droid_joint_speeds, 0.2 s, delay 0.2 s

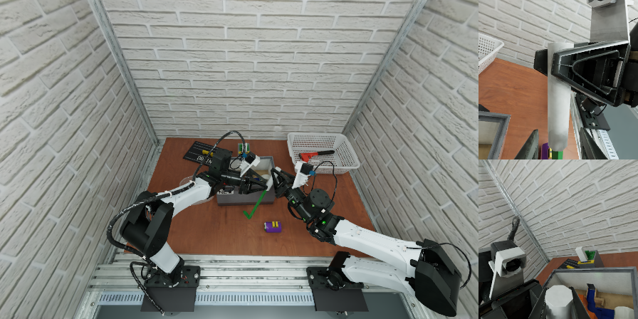R joints 47 61 29 39 16 26, 283 -71 308, 85 51 11, 50 -74 -46, 20. L joints -31 92 58 12 66 -3, 263 -28 256, -13 -98 -15, -92 7 38, 40. Camera -140 71 865, 65 -1 -76, 0 -100 2

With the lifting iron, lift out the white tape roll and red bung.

[0.00, 0.00, 0.00, 0.00, 0.00, 0.00, 0.94, 0.12, 0.02, 0.09, -0.16, 0.13, 0.20, 0.57]
